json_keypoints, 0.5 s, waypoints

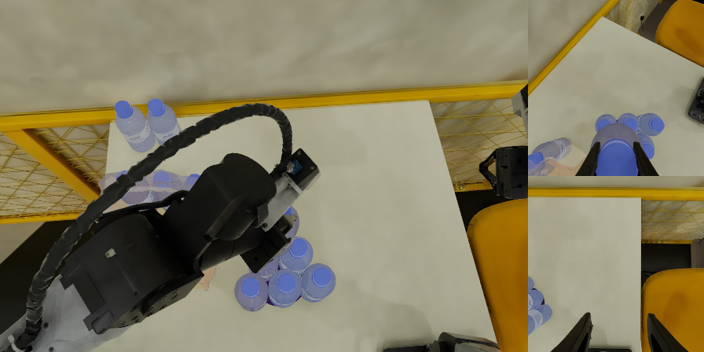R 273 -353 307, 46 0 -89, 0 -100 0, 51. L 226 -23 316, 38 -57 -73, -84 -55 0, 30. Camera 68 14 821, 39 -3 -92, -7 -100 0
{"right": {"points": [217.4, -352.9, 413.1, 272.9, -317.6, 306.6, 273.0, -388.8, 306.8]}, "left": {"points": [180.7, 46.3, 403.5, 205.3, -36.2, 316.3, 247.0, -8.8, 316.4]}}

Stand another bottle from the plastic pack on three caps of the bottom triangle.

{"right": {"points": [217.6, -352.6, 413.2, 273.3, -317.2, 306.8, 273.4, -389.0, 307.2]}, "left": {"points": [178.1, 44.1, 389.8, 217.0, -31.9, 304.8, 233.6, -20.7, 304.9]}}
